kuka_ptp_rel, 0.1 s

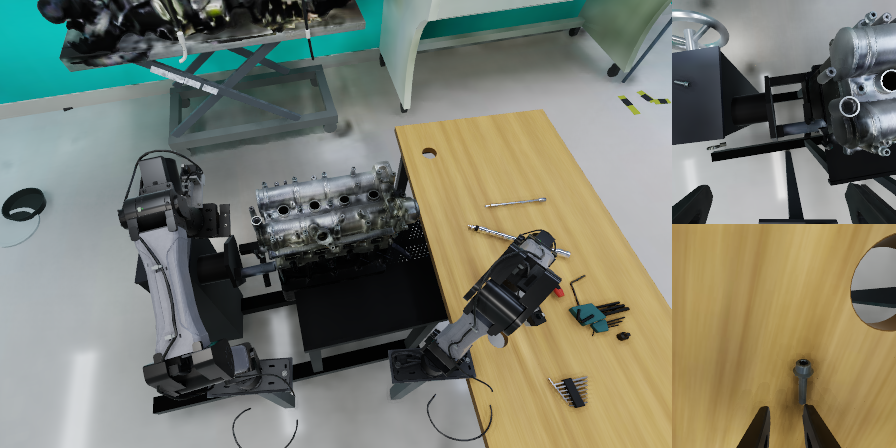R joints -51 96 54 -47 11 110, 149 -453 25, -14 -11 -98, -33 94 -6, 24. L joints 13 77 99 -85 7 11, 274 276 310, 45 -1 -89, 0 -100 1, 92. Camera -148 4 981, 51 -2 -86, -7 -100 -2

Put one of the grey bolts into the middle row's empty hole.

R: PTP_REL {A1 -0.01, A2 0.38, A3 -0.05, A4 0.08, A5 0.01, A6 0.00}
